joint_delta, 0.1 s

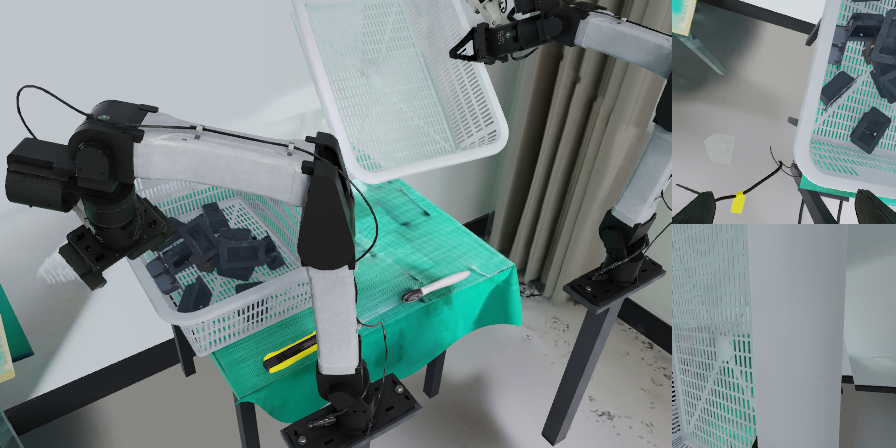R joints 6 84 86 -30 -18 16, 434 -214 340, 80 39 -45, 22 -90 -38, 17. L joints 57 94 105 -88 21 38, 222 544 264, 42 -2 -91, 27 -95 15, 82. Camera -435 606 781, 68 -41 -60, -52 -86 0

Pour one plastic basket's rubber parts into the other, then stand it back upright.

R450523461422402463483 L439649589499593475496
